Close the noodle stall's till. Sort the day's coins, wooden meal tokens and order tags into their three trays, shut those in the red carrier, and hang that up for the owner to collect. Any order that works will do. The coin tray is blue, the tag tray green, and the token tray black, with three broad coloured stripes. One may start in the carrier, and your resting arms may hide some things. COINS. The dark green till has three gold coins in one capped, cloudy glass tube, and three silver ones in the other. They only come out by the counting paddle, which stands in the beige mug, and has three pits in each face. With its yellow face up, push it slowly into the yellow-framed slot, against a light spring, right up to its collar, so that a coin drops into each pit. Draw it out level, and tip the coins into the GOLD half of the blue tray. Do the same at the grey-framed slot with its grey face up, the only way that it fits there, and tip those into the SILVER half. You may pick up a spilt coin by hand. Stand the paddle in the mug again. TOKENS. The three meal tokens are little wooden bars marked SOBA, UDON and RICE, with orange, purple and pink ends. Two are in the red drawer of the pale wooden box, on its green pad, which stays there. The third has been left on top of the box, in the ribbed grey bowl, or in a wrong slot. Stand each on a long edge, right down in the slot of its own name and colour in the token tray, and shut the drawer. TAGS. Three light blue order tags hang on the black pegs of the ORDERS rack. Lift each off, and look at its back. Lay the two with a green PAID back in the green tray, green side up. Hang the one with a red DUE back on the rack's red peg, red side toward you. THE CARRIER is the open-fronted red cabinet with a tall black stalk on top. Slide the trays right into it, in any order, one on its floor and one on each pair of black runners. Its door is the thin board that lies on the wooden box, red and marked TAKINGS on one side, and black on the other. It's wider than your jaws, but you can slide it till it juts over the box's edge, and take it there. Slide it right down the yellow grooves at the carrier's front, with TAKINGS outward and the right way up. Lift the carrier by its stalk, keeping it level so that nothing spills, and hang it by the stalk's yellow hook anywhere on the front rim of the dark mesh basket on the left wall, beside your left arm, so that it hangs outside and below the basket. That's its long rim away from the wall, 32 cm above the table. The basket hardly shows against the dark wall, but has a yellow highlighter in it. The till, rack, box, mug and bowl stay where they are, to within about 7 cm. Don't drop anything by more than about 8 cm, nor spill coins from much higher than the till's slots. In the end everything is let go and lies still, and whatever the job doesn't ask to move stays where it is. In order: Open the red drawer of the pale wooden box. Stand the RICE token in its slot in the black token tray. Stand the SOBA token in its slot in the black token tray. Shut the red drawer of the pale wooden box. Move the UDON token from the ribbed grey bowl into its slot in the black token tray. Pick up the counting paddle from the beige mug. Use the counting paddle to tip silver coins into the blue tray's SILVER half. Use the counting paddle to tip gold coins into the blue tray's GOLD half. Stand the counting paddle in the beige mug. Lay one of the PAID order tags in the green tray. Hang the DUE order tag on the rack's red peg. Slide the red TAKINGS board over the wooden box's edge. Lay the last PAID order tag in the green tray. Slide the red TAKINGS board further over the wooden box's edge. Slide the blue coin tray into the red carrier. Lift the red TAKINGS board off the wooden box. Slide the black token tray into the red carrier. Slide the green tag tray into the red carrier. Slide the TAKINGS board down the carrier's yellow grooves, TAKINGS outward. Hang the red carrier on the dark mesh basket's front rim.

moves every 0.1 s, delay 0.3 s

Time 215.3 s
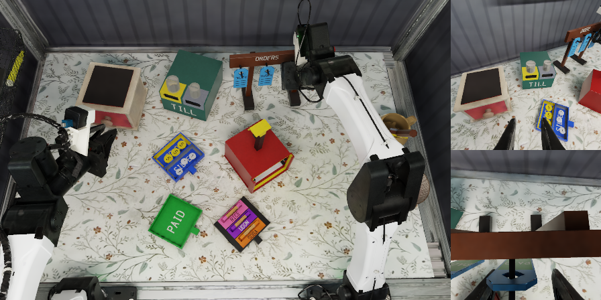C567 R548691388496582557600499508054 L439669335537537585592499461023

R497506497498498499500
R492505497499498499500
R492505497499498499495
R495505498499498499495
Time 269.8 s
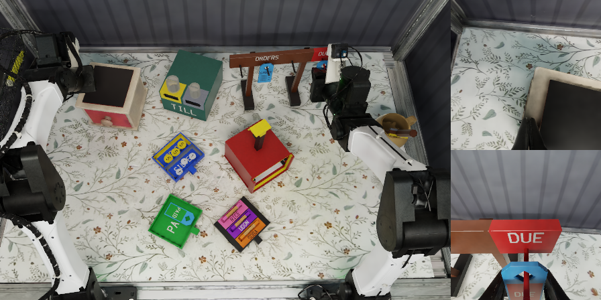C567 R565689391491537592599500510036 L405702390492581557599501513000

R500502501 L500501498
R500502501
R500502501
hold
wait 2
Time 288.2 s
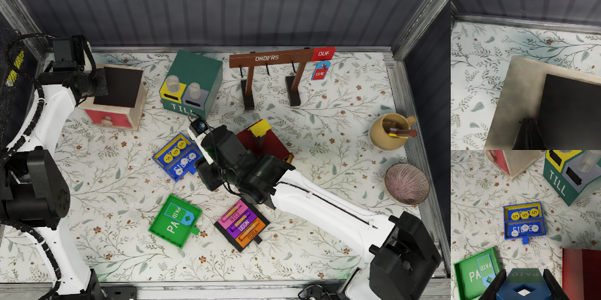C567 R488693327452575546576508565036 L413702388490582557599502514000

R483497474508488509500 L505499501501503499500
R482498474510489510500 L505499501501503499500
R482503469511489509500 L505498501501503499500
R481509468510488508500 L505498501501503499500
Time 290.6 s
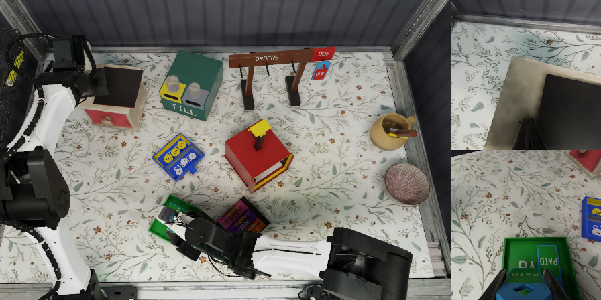C567 R469715293428558539547499588036 L413702388490582557599502514000

L505499501501503499500
R499497499 L505498501501503499500
R499497499 L505499501501503499500
L505498501501503499500
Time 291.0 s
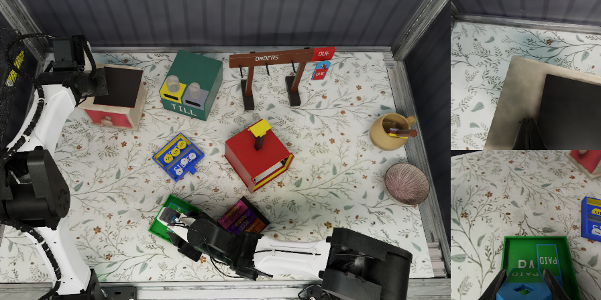C567 R470715293428557539546498589036 L413702388490582557599502514000

L505499501501503499500
L505499501501503499500
L505499501501503499500
R492496503501500503509 L505498501501503499500
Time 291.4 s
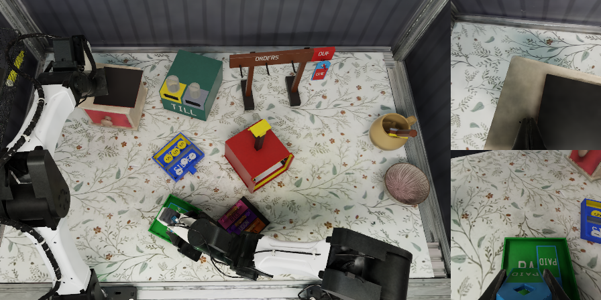C567 R470715293427556539546498589036 L413702388490582557599502514000

R483493505502501506500 L505498501501503499500
R475497512503502509500 L505498501501503499500
R468502518504502511500 L505498501501503499500
R470504519504502511500 L505498501501503499500
R475501517504502511500 L505498501501503499500
R485503513504502508500 L505499501501503499500
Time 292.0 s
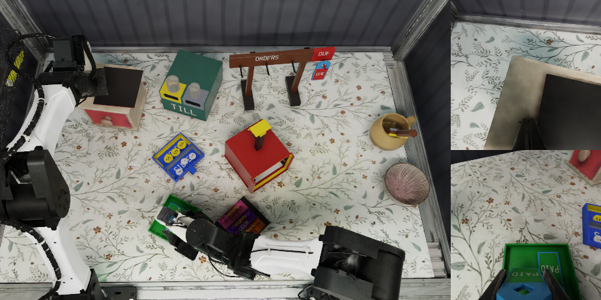C567 R466716294425553540546498589036 L413702388490582557599502514000

R493507510503502505500 L505499501501503499500
R494506507500502502500 L505498501501503499500
R494505506497502500500 L505498501501503499500
R495500504495501495500 L505499501501503499500
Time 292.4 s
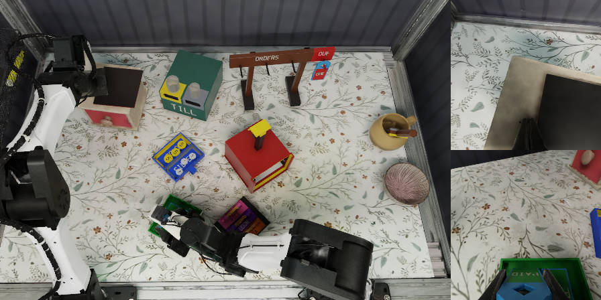C567 R461720297422547541546499589036 L413702388490582557599502514000

R497496503492501491500 L505498501501503499500
R501502502489501485500 L505498501501503499500
R505506500487502481500 L505499501501503499500
R508515499486502478500 L505499501501503499500
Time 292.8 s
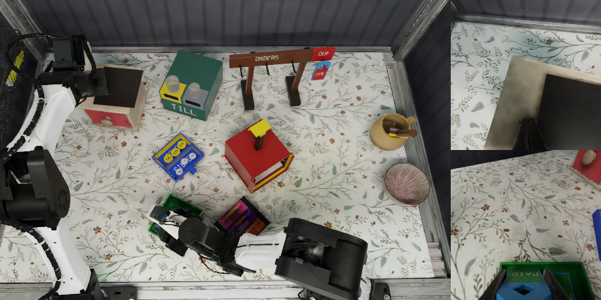C567 R460721297423549541546499589036 L413702388490582557599502514000

R513525497486502476500 L505498501501503499500
R515526497488502479500 L505498501501503499500
R516526497490502482500 L505498501501503499500
R515525497492502485500 L505499501501503499500
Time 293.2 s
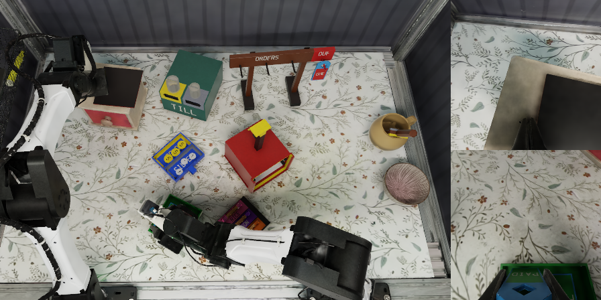C567 R458722297431563536546500589036 L413702388490582557599502514000

R515525497493502488500 L505498501501503499500
R515527494495501488500 L505498501501503499500
R516529491497500488500 L505499501501503499500
R516530491496500488514 L505498501501503499500
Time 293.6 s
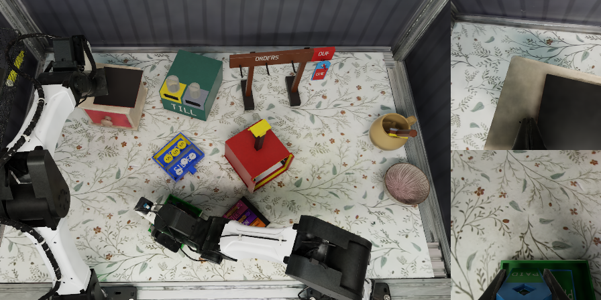C567 R459722297437570532546500589036 L413702388490582557599502514000

R517529493496501488509 L505498501501503499500
R515527493497501490500 L505498501501503499500
R511520495498500492500 L505499501501503499500
R508516496498500494500 L505498501501503499500
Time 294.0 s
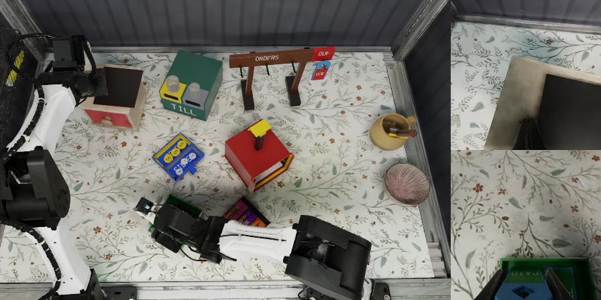C567 R460724297439572532546500589044 L413702388490582557599502514000

R507514497498501495500 L505498501501503499500
R506512498498501495500 L505499501501503499500
R502494502498502499500 L505499501501503499500
R499476506497503502500 L505499501501503499500
